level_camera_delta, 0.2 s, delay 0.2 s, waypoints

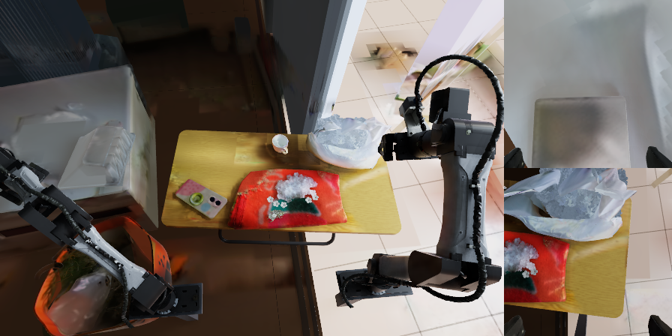R 365 652 441, -5 87 49, 100 2 8, 93. L -789 911 477, -53 81 25, 42 0 91, 92. Camera 968, -2 86 51, 100 2 0

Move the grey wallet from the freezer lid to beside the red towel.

R500500500 L498522498498498498502
